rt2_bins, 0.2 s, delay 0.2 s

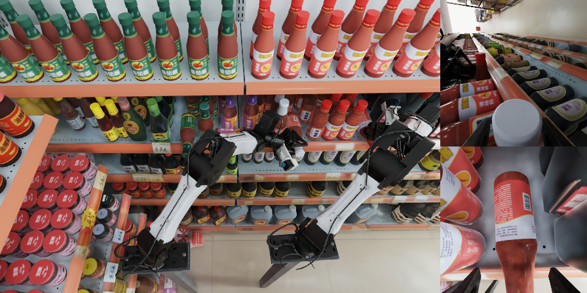R 377 -578 76, 64 0 -77, -10 -99 -9, 72. L 350 -297 39, -7 -91 -40, -4 41 -91, 55. Camera -172 25 881, 55 -2 -84, -7 -100 -2

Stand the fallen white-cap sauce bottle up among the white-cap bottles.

0 128 128 128 128 128 128 62 128 128 128 128 128 128 109
